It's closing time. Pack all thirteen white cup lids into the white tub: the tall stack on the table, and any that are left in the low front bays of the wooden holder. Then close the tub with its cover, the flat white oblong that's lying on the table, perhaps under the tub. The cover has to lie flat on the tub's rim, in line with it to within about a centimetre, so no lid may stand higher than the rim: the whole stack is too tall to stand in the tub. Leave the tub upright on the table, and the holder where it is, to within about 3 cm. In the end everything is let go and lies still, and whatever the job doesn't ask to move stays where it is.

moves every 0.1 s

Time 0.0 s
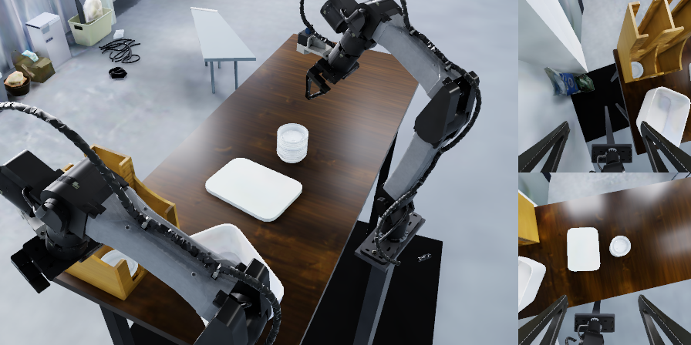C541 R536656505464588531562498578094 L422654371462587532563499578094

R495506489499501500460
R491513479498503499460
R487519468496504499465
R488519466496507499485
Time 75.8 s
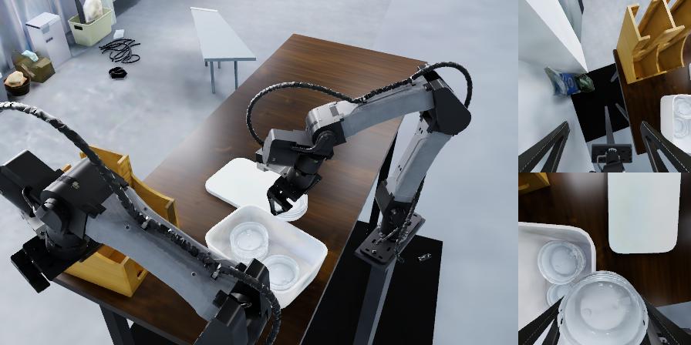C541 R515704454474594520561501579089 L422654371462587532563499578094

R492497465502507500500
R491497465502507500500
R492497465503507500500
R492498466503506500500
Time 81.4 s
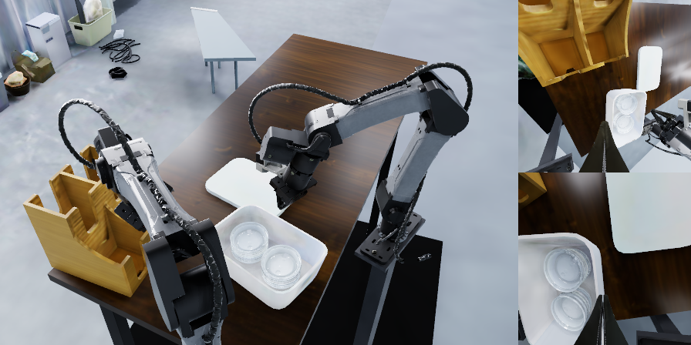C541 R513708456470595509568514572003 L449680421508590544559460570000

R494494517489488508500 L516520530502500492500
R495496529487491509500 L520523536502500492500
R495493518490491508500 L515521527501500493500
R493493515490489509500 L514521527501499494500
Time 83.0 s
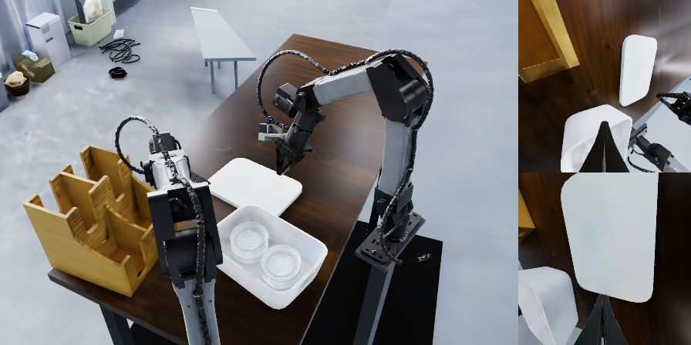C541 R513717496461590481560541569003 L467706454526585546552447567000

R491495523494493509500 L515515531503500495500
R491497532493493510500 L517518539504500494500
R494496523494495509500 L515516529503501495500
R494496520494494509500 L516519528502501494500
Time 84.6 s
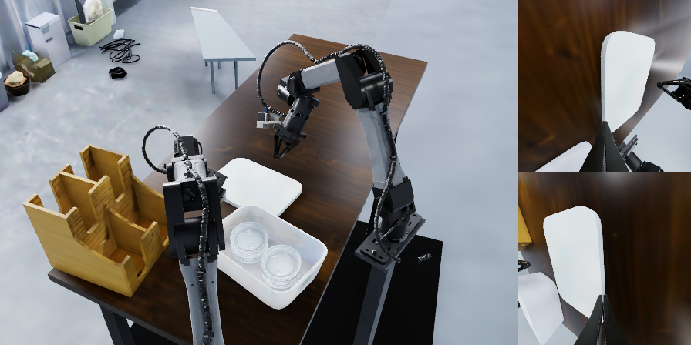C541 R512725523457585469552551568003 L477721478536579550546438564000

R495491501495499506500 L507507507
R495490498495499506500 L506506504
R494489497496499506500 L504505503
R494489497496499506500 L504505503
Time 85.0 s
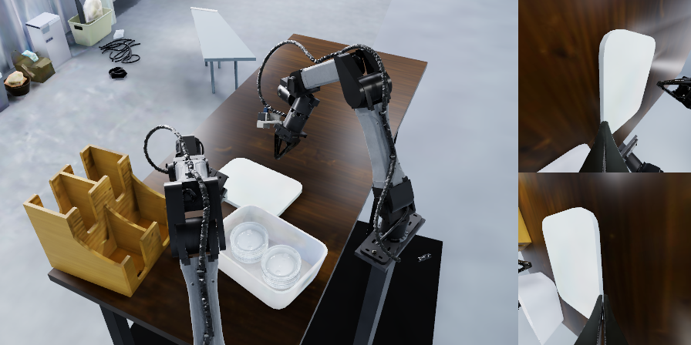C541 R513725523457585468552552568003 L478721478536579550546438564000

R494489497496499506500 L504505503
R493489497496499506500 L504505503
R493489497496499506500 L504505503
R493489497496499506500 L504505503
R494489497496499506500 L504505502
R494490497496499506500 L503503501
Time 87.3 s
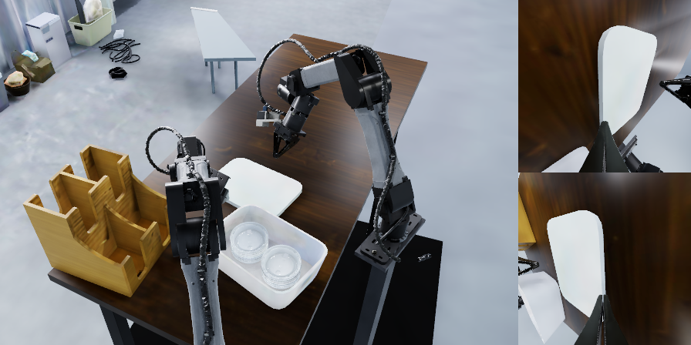C541 R512724523456584467551553568003 L479723480537578550545437563000

R501519497497500504500 L506518501
R500524496497500504500 L505525499
R497521497498500505500 L503529496
R495516498499500505500 L502529495
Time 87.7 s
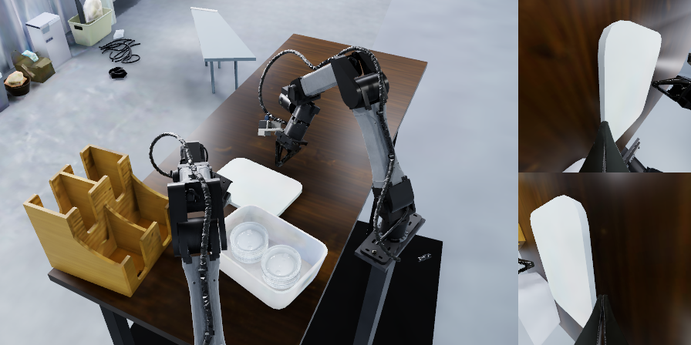C541 R513732522457583466552554566003 L480728481537577551546436562000

R494512499499500506500 L502524497
R493510498499500505500 L503521498
R492509495499500505500 L504519500
R493512492498500504500 L506518500
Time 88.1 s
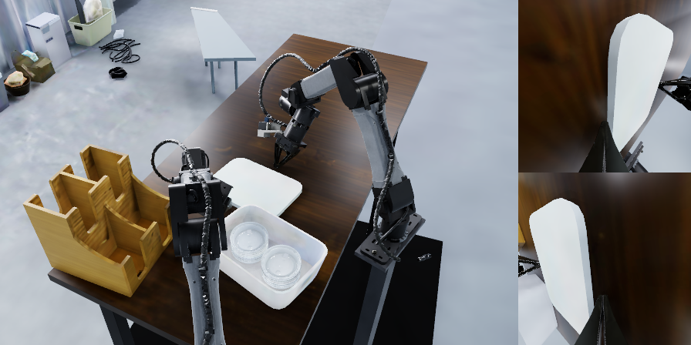C541 R512733523453582467550556566003 L481732482538577551546436562000

R493512491 L507516501
R493513489 L507512503
R494512486 L508511504
R494512484 L508510503498500500500
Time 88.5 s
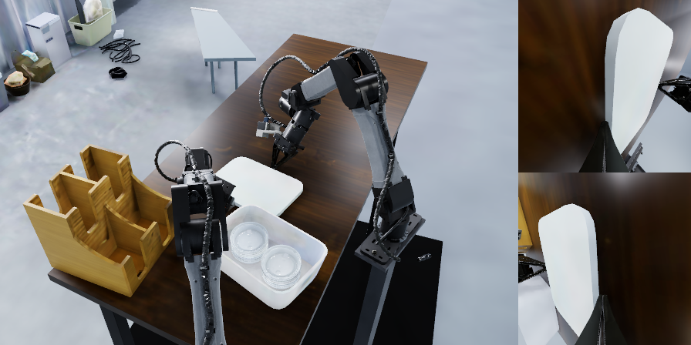C541 R510733522449579467548558565003 L482733484539576553546435560000

R495510483498498498500 L507507500498501500500
R497510484496498497500 L507504499
R497509483495498498500 L508503500499501500500
R497508482495497498500 L508500500501502500500
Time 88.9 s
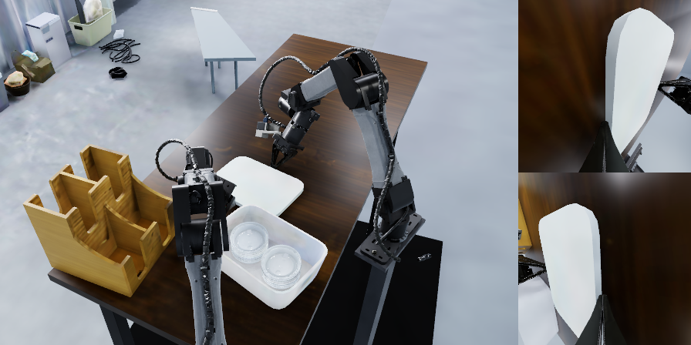C541 R510733522449580467548558566002 L483733485539576552545435561000

R497507481494497498500 L509497501502502499500
R497506480493497498500 L510495501503503499500
R497506480493497498500 L510495501503503499500
R497506480494497498500 L510496501502503499500
R497506480494497498500 L510496501503503499500
R497506480494497498500 L510496501503503499500
R497506480493497498500 L510496501502503499500
R497506480494497498500 L510496501502503499500
R497506480494497498500 L510495501503503499500
R497506480493497498500 L510495501503503499500
R497506480494497498500 L510496501502503499500
R497506480494497498500 L510496501502503499500
R497506480494497498500 L510495501503503499500
R497506480494497498500 L510495501503503499500
R497506480493497498500 L510496501502503499500
R497506480494497498500 L510496501502503499500
R497506480494497498500 L510496501502503499500
R497506480493497498500 L510496501502503499500
R497506480494497498500 L510495501503503499500
R497506480494497498500 L509495501502503499500
R497506480494497498500 L509496501502502499500
R497506480494497498500 L509496501502502499500
R497506480493497498500 L509496501502502499500
R497506480494497498500 L509496501502503499500
R497506480494497498500 L509496501502502499500
R497506480493497498500 L509496501502502499500
R497506480493497498500 L509496501502502499500
R496496477492497499500 L511483503504503499500
R495487475491496499500 L514471505505504499500
R495474475491496499500 L513459504505504499500
R494461475491497500500 L513447504505504499500
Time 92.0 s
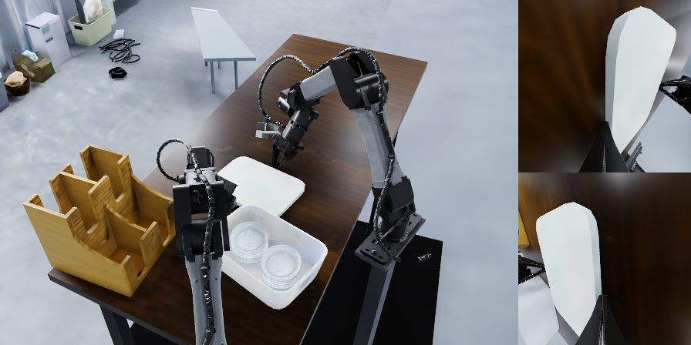C541 R511733521452581466550557565002 L484733484539577550546436562000

R492446477492497502500 L511431505506503499500
R490432479493497504500 L507417509508503499500
R489441479493498505500 L504423511510502499500
R491441476492498505500 L504422509510502499500
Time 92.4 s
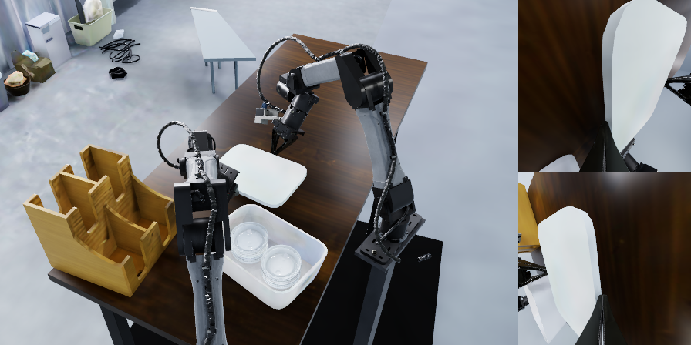C541 R510720523453582468550555567002 L485721484540578549546437562000

R493442471490498504500 L504424505508502499500
R494438461489497504500 L504423495508502499500
R493433454491497504500 L504421487509501499500
R493445454490497505500 L504437487508501499500
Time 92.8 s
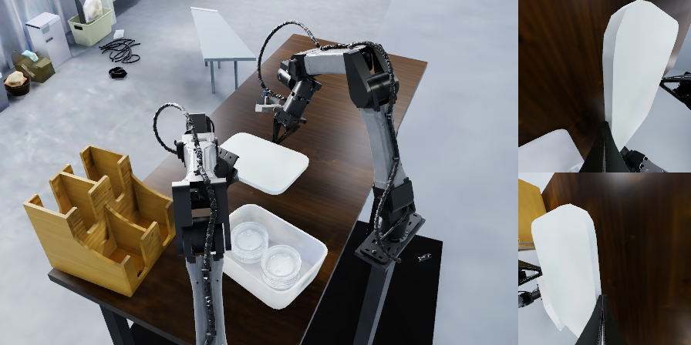C541 R511708520454583468550554568002 L486706481540577549546437562000

R493459446490498505500 L504453478508501499500
R494473439489498504500 L503471472507501499500
R494479438489498504500 L503482470505501499500
R492481441492499506500 L501480473508501499500
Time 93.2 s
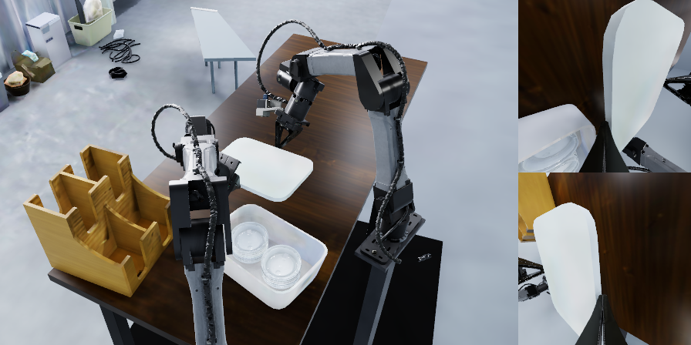C541 R512704507456583464550555567002 L487704469540579546546439565000

R491483445494500508500 L500475477512500500500
R491486448494500508500 L499474480514500500500
R490485449494499508500 L498472480514500500500
R489486450494499508500 L497472480515500500500
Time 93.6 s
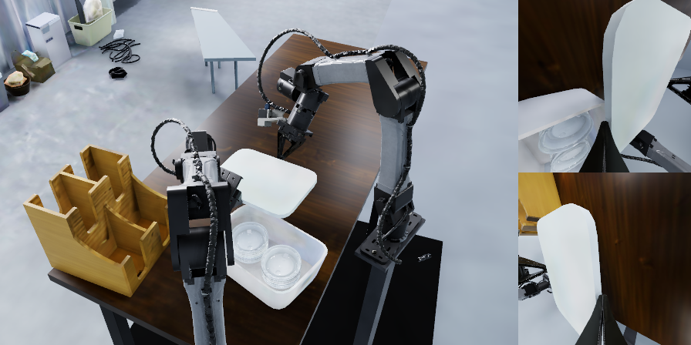C541 R513704495457583464549555567002 L489705456540580545546440565000

R490487452494499508500 L496474483514500500500
R491486449494499508500 L496475480514500500500
R491486449494500508500 L496476479514500500500
R491486452494500508500 L497477481514500500500
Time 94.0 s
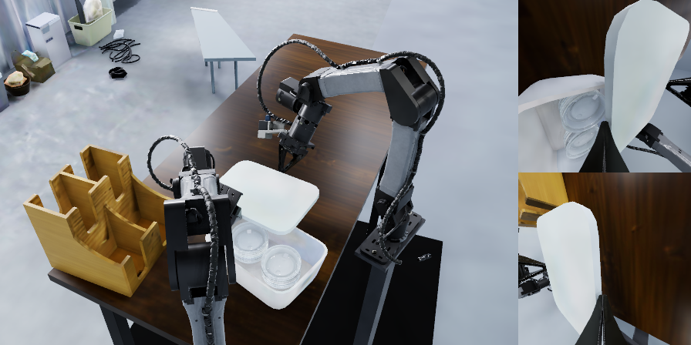C541 R514705482457582463548555568002 L489706443540579546545439566000

R491487452494500508500 L498477479513500500500
R491487452495500508500 L498477479513500500500
R491488454495499508500 L498478481513501500500
R491486453495500508500 L498478480513501500500
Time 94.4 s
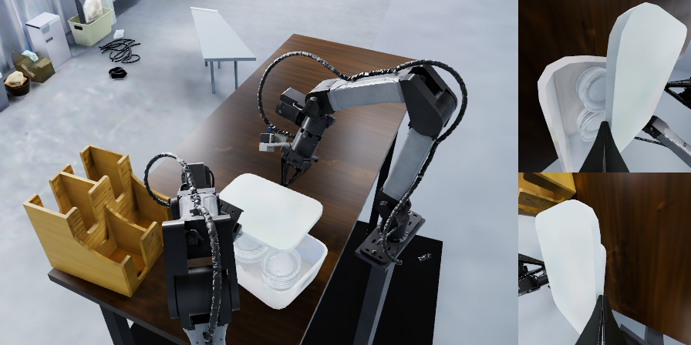C541 R515705469457583463548555569002 L489705431539579547544439566000

R490486457495501508500 L498479482513502500500
R490487458494501509500 L498481483512503500500
R489486467494501509500 L498480491512503500500
R488486472494501509500 L498481495511502500500
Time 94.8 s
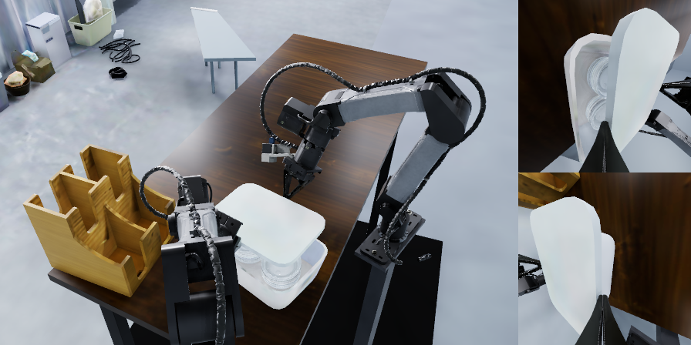C541 R516706460457583465549554568002 L489705423538578549545438564000

R487485474494500509500 L500483495510502499500
R487484474494499510500 L500484494509502499500
R487483475494498511500 L500484496509503499500
R486482477494498511500 L499484498509503499500
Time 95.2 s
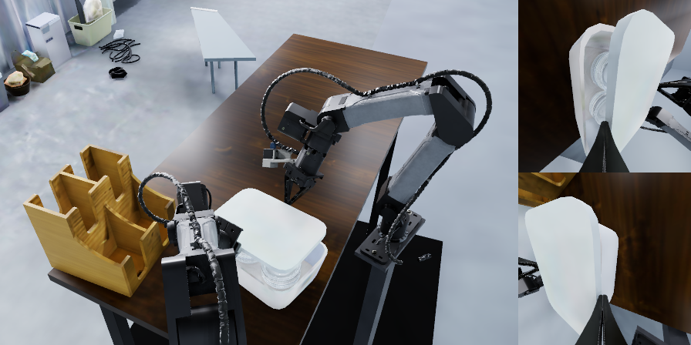C541 R517706456458584466551553568002 L489704419538578550545437563000

R486482478494498511500 L499485498508502499500
R485482479494498512500 L500486497508502498500
R485482479494498512500 L501486497508502498500
R484482481494497512500 L500487499508502498500
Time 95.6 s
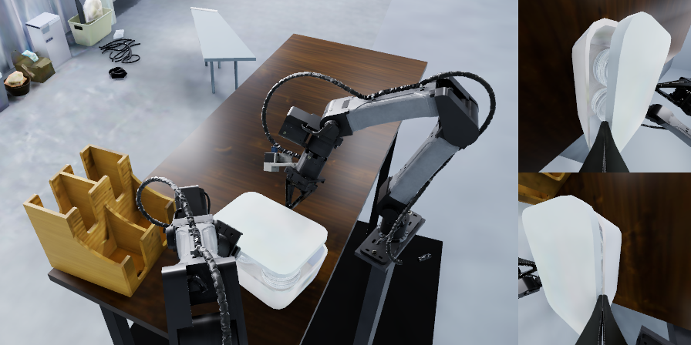C541 R517707453458584466552553567002 L489704416539577550546436562000

R484481484495497512500 L500487501507502499500
R483481486495497513500 L500487504507502499500
R484481487495497513500 L500487505507502499500
R483481488494496513500 L500487505507502499500
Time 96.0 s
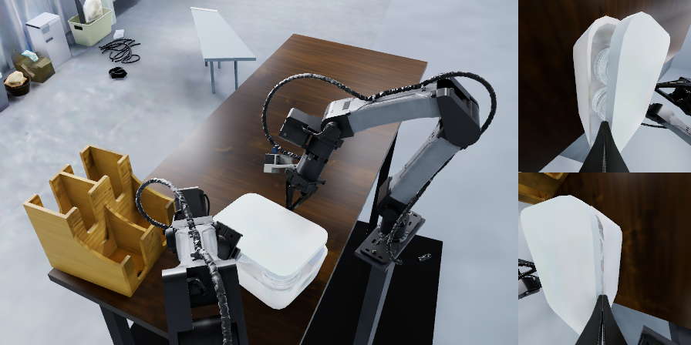C541 R517707452459585466553552567002 L489704416539577550546436562000

R483480488494496513500 L500487505507502499500
R483480488495496513500 L500487505507502499500
R483480488494496513500 L500487505507501499500
R483480488495496513500 L500487505507501499500
R483483486495496513500 L499492504507502499500
R482486485495497513500 L498497503507502499500
R482490484495497513500 L497502502507503499500
R481492485495498514500 L497502504508502499500
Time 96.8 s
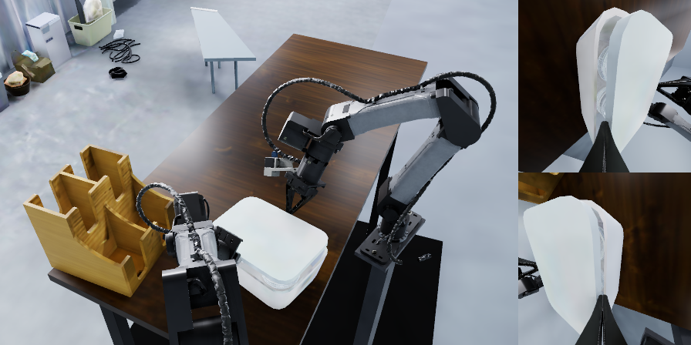C541 R517709450459584466553553566002 L489707414540577549546437562000

R481489487495498514500 L497498506508502499500
R481489489496498514500 L497497508508502499500
R481488491496497514500 L496497509508501499500
R481488490496497514500 L497499509507501499500
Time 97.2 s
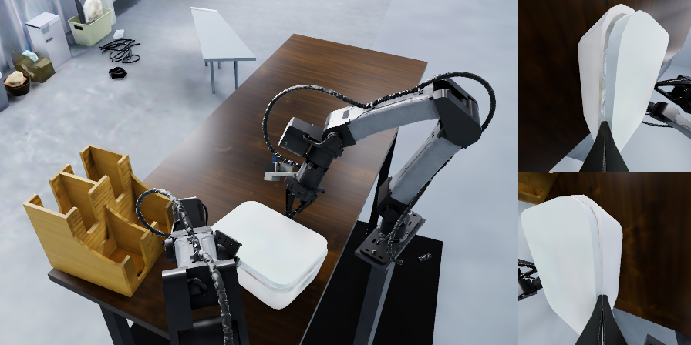C541 R517712450458584466553553566002 L489709414540576550547436561000

R482489490496496513500 L498501509507501499500
R481490490496496513500 L497502509506501499500
R482491490496496513500 L498501509506501499500
R482490490496496512500 L497497510507501499500
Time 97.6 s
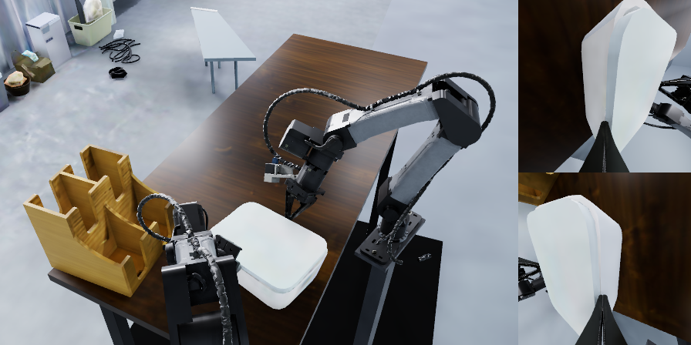C541 R517713450456584467553554566002 L489712414541577550547436561000

R483488490495496511500 L497494510507501500500
R483486489495496511500 L497494510507501500500
R483486489495496511500 L497494509507501500500
R483486489495496511500 L497494509507501500500
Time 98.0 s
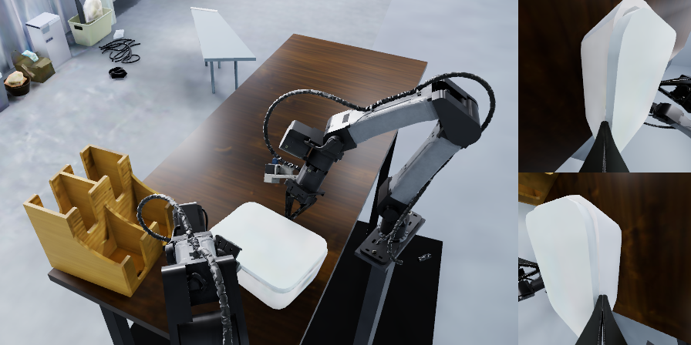C541 R517713450456584467553554566002 L489712414541576550547436560000

R483486489495496511500 L497494509507501500500
R483486489495496511500 L497493509507501500500
R483486489495496511500 L498493509506500499500
R492490500497498508500 L490498497502499501500
R501493511500500505500 L482504485498497502500
R501494510500500505500 L482504485498497502500
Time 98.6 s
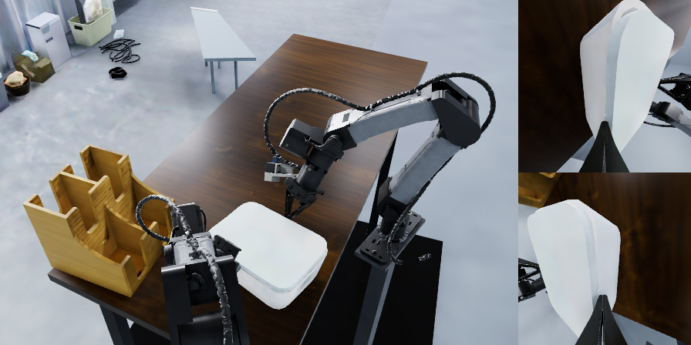C541 R517713452455583467553554565002 L488712413541576551547435559000

R506491511500499504500 L480501479497497502500
R509487510499497504500 L482497475497498502500
R511477511499496504540 L482489472496498502540
R510468511499496505540 L483483471496499502540
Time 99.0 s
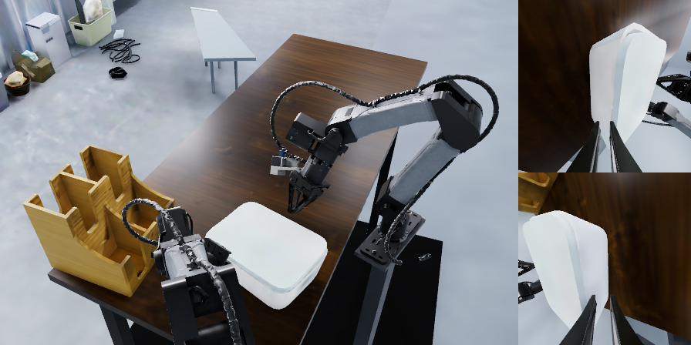C541 R520712458456584469556553564031 L483709410540575553546434559027

R507459507499495506540 L486477473495500501540
R507456504499495506540 L487470477496500501540
R507460501498495505540 L489470480496500501540
R507463499498495504523 L492473479495499500528
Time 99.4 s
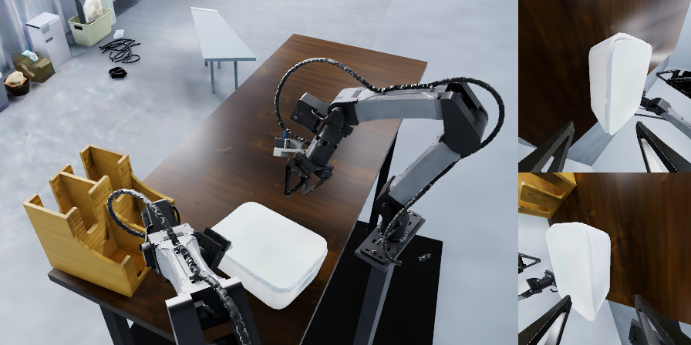C541 R522702462454583469554554565088 L480699407539575553547434558086

R506470497498496503508 L494481480494499500512
R505474496498496503500 L495486481494499500500
R503481495498497504500 L496492484495499500500
R501485495498498504500 L495496486496498501500
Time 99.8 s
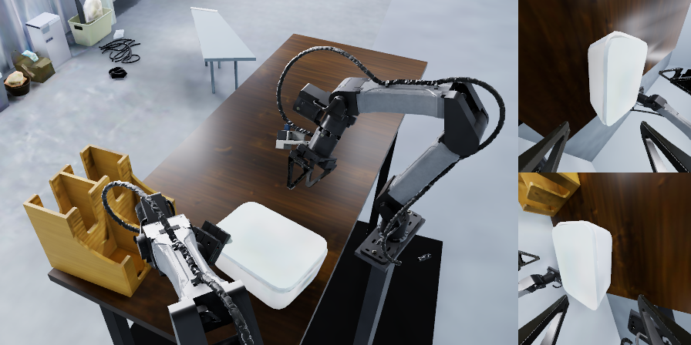C541 R524697462456584468553554565092 L480695404541576551547435559093

R499488495498498505500 L495497488496498501500
R498488496499498505500 L494497490497498501500
R496487497499498506500 L494497490497498501500
R496487497499498506500 L494497491498497502500
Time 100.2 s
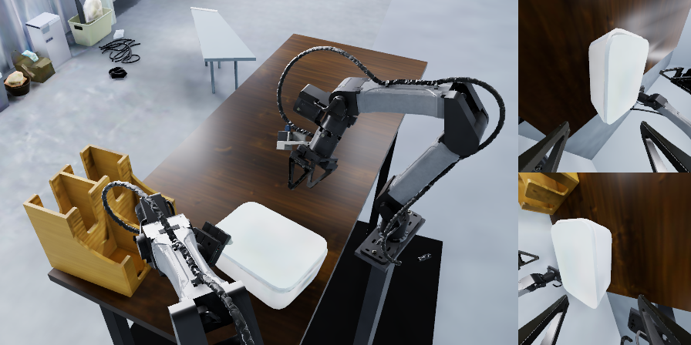C541 R524697462456584467554554565092 L480695404541576550547435560093

R496487498499498506500 L494497492498497502500
R495487498500498506500 L494497492498497502500
R495487498500498506500 L493498492497497501500
R495487498500498506500 L493498492497497501500
R495488498499499506500 L494498492497497501500
R495488498499498506500 L494498492497497501500
R495488498500498506500 L494498492497497501500
R495488497499498506500 L494498492497497501500
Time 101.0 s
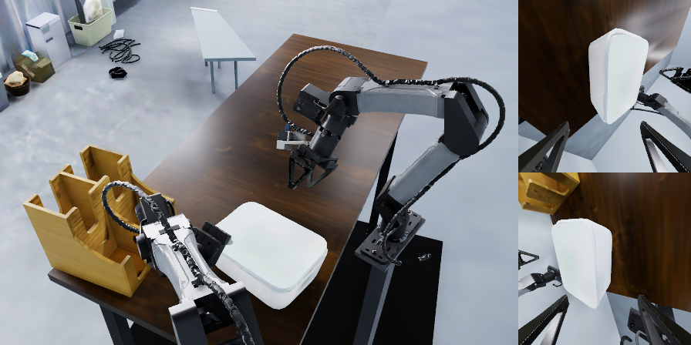C541 R524697462456584467553554565092 L480695403541576550547435560093

R495488498499499506500 L494498492497497501500
R496488498499499506500 L494498493498498502500
R496488497499499506500 L495499495
R496488497499499506500 L497500497
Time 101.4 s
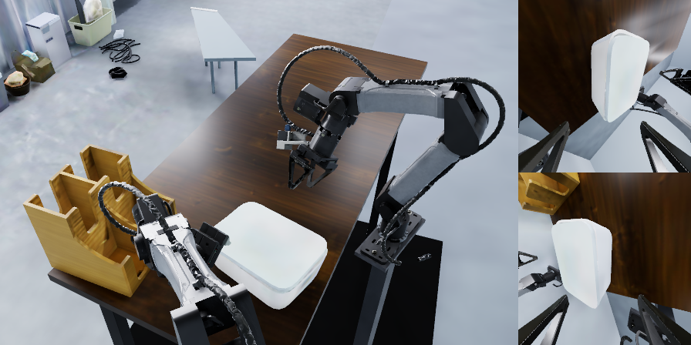C541 R524697462456584467553554565092 L479694402540577550546436561093

R496488497499498506500 L497501498
R496488497499498506500 L497501498
R496488497499498506500 L497501499
R496488498499499506500 L497501499
R496488498499499506500 L497501499
